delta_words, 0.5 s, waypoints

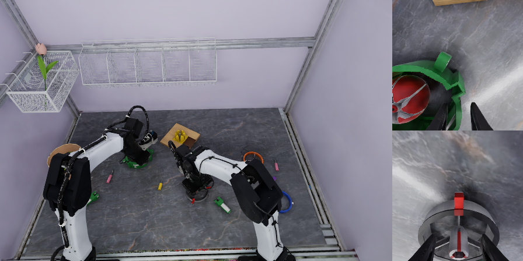R -1 862 386, -1 100 0, 76 0 65, 56. L -233 846 518, 16 96 21, 79 0 -61, 29. Camera 888, 0 78 63, 100 1 0

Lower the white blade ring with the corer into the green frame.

R tipright 1 open 7 L tipleft 1 close 11
